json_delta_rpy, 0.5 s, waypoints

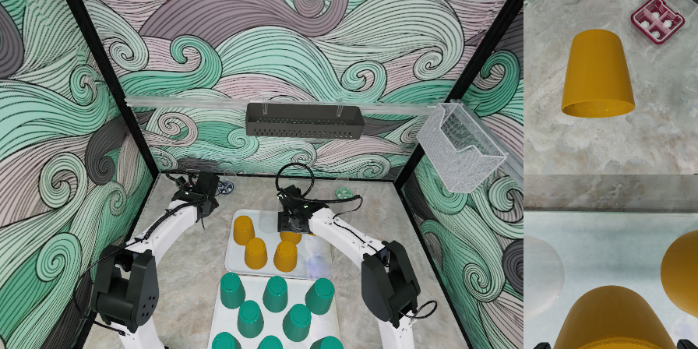R 445 -58 82, 46 2 -89, 1 -100 -2, 73. L 452 295 143, 51 40 -76, 67 -74 6, 91. Camera -46 39 852, 69 3 -72, 5 -100 1

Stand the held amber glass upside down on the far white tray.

{"right": {"position": {"x": -3.7, "y": -4.7, "z": -0.9}, "rotation": {"roll": -1.5, "pitch": 0.5, "yaw": -0.5}, "grip": 0.35}, "left": {"position": {"x": -4.4, "y": 6.0, "z": -12.1}, "rotation": {"roll": 2.1, "pitch": 3.7, "yaw": 0.1}, "grip": 1.00}}
